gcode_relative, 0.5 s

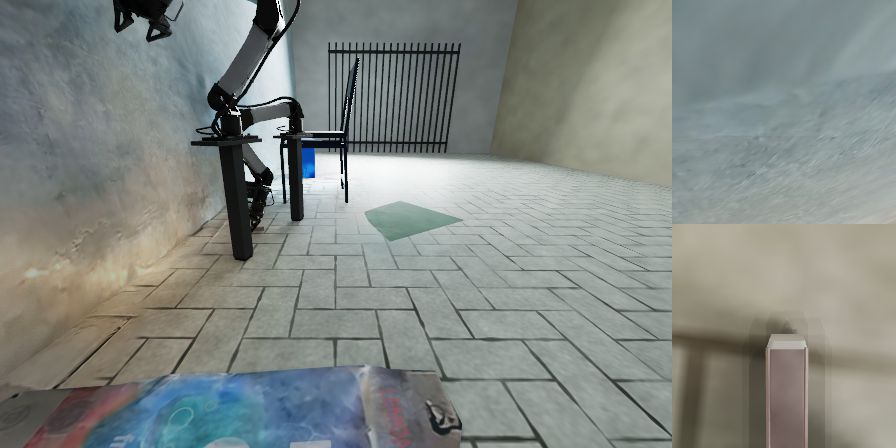R 135 -10 19, 30 14 -94, 43 -90 0, 70. L 270 274 720, 83 0 -55, 0 -100 -1, 92. Camera -600 1002 467, 29 -89 -34, -95 -31 1

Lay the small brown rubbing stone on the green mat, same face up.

T1 G91 G1 X0.3 Y0.1 Z-0.3 A0.2 B0.1 C0.0 S4.4
